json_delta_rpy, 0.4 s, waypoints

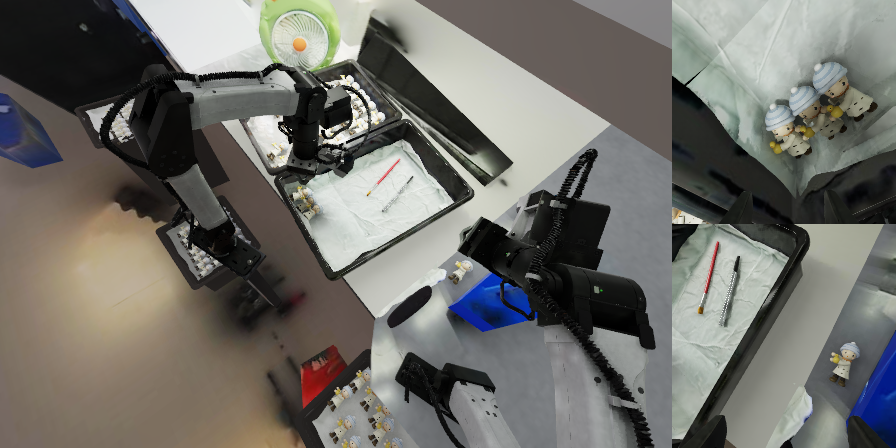R 237 -207 226, 51 30 -81, 10 -95 -29, 70. L 246 212 118, -7 6 -100, -93 -37 4, 41. Camera -84 -90 721, 38 24 -90, 54 -84 0

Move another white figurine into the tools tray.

{"left": {"position": {"x": -21.7, "y": -56.4, "z": -29.7}, "rotation": {"roll": -2.7, "pitch": -3.7, "yaw": 4.3}, "grip": 0.45}}
